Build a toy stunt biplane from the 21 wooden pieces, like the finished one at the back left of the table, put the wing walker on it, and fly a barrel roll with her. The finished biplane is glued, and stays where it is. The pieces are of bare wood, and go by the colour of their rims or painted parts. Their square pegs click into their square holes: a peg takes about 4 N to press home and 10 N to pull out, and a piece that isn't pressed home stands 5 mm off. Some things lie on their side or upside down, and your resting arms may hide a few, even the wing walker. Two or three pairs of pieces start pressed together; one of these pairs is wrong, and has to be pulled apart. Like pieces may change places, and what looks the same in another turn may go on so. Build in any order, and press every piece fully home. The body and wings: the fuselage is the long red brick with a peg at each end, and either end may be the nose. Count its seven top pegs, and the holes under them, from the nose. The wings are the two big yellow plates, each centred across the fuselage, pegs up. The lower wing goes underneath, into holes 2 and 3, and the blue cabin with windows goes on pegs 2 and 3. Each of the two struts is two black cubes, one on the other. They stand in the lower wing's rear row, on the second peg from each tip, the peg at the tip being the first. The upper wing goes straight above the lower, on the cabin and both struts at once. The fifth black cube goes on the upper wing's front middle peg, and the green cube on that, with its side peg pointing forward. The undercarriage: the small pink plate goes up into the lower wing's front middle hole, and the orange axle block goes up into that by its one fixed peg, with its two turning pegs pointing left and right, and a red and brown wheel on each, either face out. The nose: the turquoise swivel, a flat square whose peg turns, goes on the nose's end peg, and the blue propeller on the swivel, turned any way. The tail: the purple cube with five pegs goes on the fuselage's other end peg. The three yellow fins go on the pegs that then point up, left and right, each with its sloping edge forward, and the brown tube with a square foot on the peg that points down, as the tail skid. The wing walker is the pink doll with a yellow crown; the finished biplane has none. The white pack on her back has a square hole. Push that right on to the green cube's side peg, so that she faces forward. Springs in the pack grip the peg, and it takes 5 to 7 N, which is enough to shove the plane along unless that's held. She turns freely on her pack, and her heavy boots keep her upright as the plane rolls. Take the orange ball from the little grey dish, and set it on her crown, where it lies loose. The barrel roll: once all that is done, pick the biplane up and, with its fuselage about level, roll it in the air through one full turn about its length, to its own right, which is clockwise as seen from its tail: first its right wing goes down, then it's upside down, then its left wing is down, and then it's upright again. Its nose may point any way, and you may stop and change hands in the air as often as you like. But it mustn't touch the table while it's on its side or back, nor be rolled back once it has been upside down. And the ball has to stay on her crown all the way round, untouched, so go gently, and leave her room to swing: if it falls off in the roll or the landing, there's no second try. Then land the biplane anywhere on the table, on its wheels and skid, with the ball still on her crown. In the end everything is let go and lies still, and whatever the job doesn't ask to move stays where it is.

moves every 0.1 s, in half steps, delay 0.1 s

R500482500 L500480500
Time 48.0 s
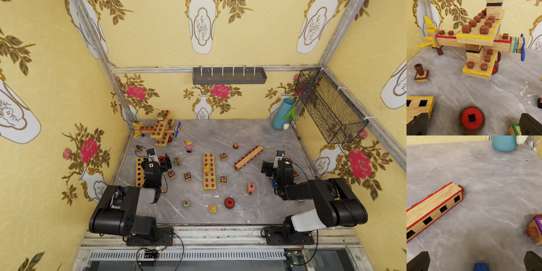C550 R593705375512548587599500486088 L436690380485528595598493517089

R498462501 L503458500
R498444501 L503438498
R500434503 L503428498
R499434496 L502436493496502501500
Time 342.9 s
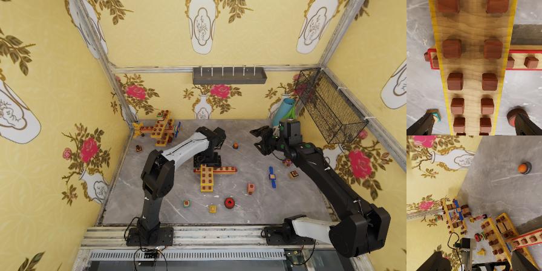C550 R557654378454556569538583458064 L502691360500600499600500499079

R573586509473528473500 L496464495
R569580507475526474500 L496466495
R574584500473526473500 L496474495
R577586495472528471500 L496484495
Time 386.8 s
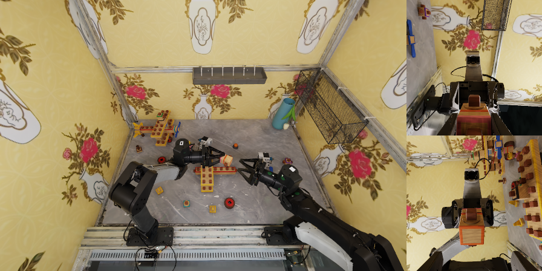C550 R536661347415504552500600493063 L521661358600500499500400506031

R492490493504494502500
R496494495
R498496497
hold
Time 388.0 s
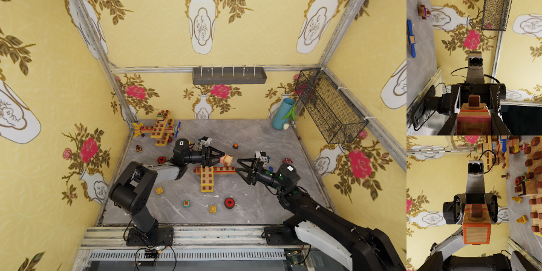C550 R532661346412503548500600494063 L521661358600500499500400506031

R478490527505508503500
R481488528505508503500
R485490522505508503500
R488488517505508503500
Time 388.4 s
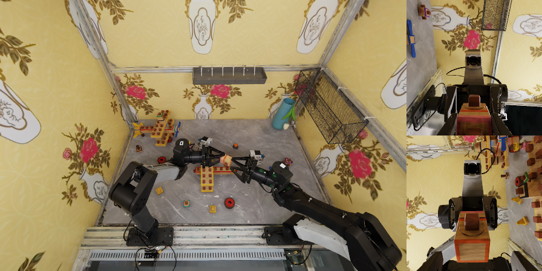C550 R527661349412503548500600493063 L521661358600500499500400506031

R490490516504508502500
R490492516502506503500
R494496515501506502500
R502500509
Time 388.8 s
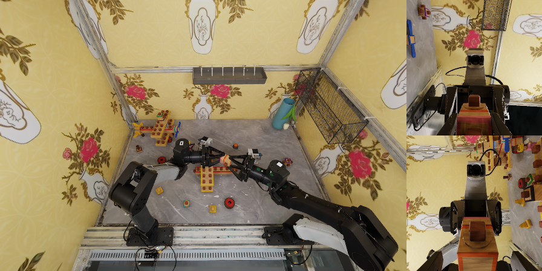C550 R525661351413502549499600494063 L521661358600500499500400506031

R507502502
R507502502500504500486
R507502502500504500486
R507502502500506500460
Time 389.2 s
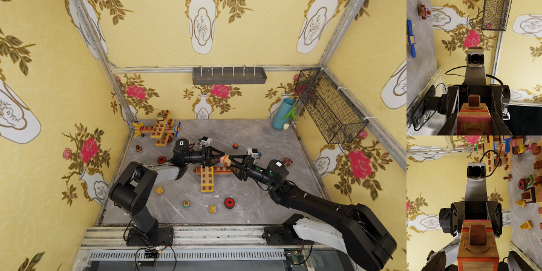C550 R525660351413502549499600495054 L521661358600500499500400506031

R506502501500504500460
R507502502500506500466
R507502502500504500470
R507502502500504500470
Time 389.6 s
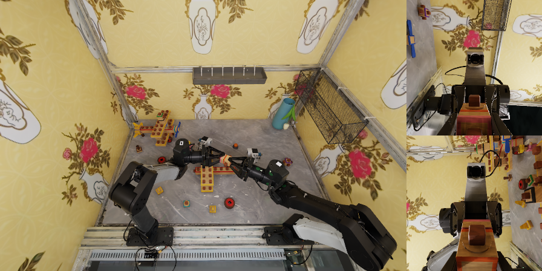C550 R525660351413502549499600495030 L521660358600500499500400506031

R507502502500504500470
R506502501
R504504502
R504504502
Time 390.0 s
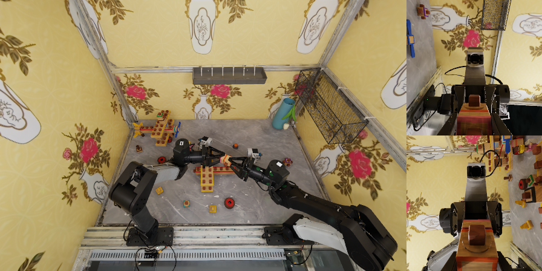C550 R525660351413502549499600495030 L521660358600500499500400506031

R502502503
R502502503
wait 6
R501500502 L498500501500500500517
R500500500 L500500500500500500517
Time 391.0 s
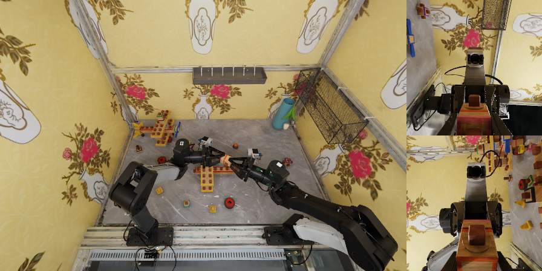C550 R525660351413502550499600495030 L521660358600500499500400506031

L500500500500500500516
R495498494 L503498498
R517480505503498500490 L491500495
R539464517507504499490 L475502494
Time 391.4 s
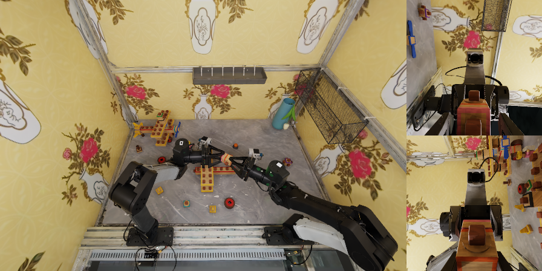C550 R527660352415502553499600495030 L521661358600500499500400507047

R542462521507506499490 L471502495
R544458517506504498490 L473492498500502500500
R545458515505502496490 L480480498
R556454517505506493490 L484480500501504502500
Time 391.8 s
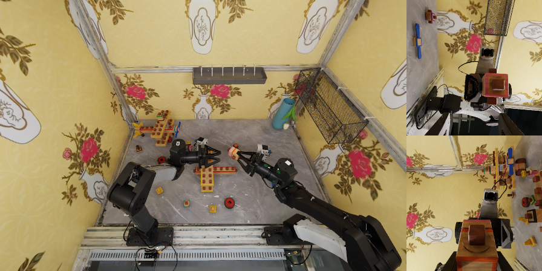C550 R537654358421498561497600499030 L516662360600502502501400509047

R537464509503500495490 L489482499
R534466498502500493490 L514486504498502507537
R542470498501502492490 L537486511493502511537
R558462500501506492490 L553486519490500513519
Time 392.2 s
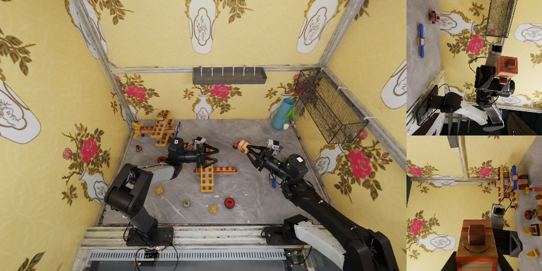C550 R547648360426497568498600502030 L515662361600505503505401512083

R540466496502502493490 L546492512491498512500
R537468489502500493490 L550510512486496518500
R540472483499502493490 L557522514481494525500
R542470485499502493490 L557518514486494524500
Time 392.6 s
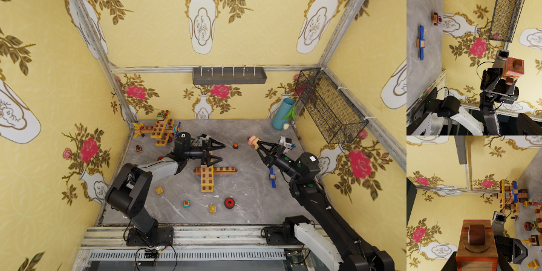C550 R557643361433496574500600505030 L523660363599512504512402516083

R536464481502502493490 L563524506485494532500
R527472479499500493490 L564538498483494539500
R512488483498496494490 L566550486482496548500
R497496487496492495490 L560560476484496554500
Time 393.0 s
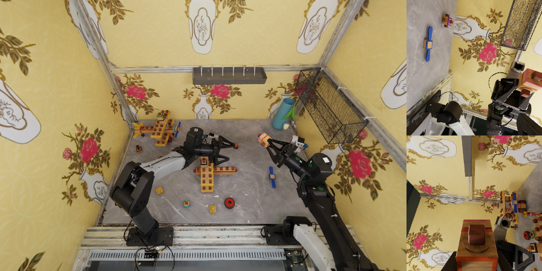C550 R566638359439495579502600508030 L533661363596527504526406520083

R488502491495490497490 L545572467486498557500
R487500493496490498490 L535580460489500560500
R488498494498490497490 L521584453492502560500
R489496493498490497490 L513584449494504561500
